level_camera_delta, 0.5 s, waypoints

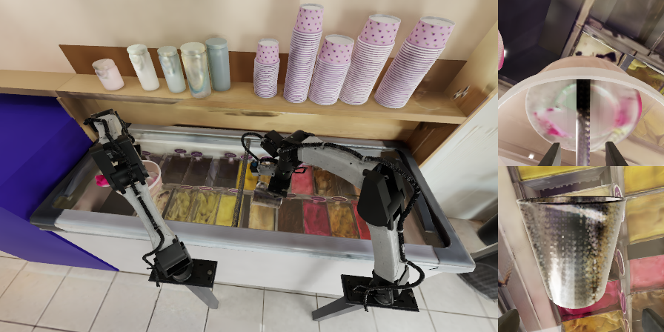R 106 649 455, -9 99 10, 27 -8 96, 94. L -477 666 562, -4 100 0, 94 4 35, 35. Camera 783, 0 76 65, 100 0 0

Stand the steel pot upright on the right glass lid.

R499501501500500500500 L496505504502499500501
